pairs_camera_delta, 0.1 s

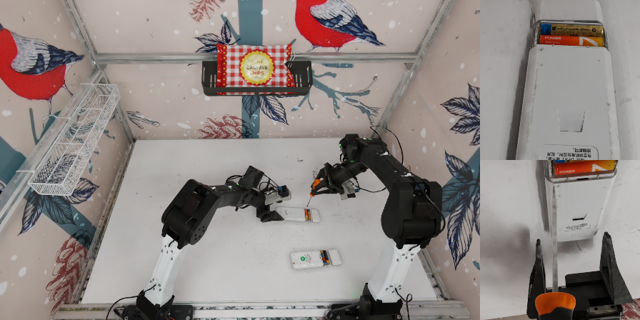R 262 103 896, -62 54 57, -9 68 -73, 23. L 150 187 963, 80 41 43, -4 76 -65, 73. Camera 885, 0 -64 -77

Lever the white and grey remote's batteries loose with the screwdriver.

R: position x=+0 y=+2 z=+3 rotation rx=-0.3 ry=+0.0 rz=+0.0 grip=-11 | L: position x=+9 y=+7 z=+8 rotation rx=-0.6 ry=-0.7 rz=-0.1 grip=-1
